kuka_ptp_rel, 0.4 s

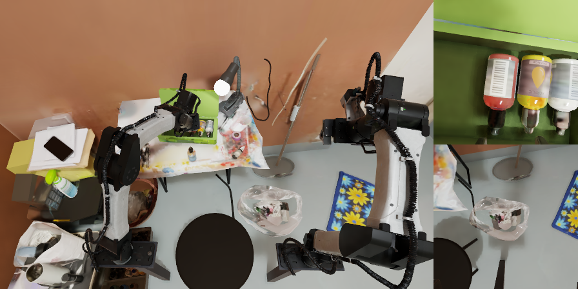R joints -14 76 98 -83 -6 -10, 274 -361 312, 47 -1 -88, -4 -100 -1, 94. L joints -24 121 96 -32 -9 -28, 496 116 95, 54 -8 -84, 6 -99 14, 33. Camera -136 -17 855, 57 2 -82, 2 -100 -2

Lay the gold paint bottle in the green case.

L: PTP_REL {A1 3.20, A2 0.36, A3 5.39, A4 -11.09, A5 9.13, A6 -10.20}
L: GRIP(32.6)
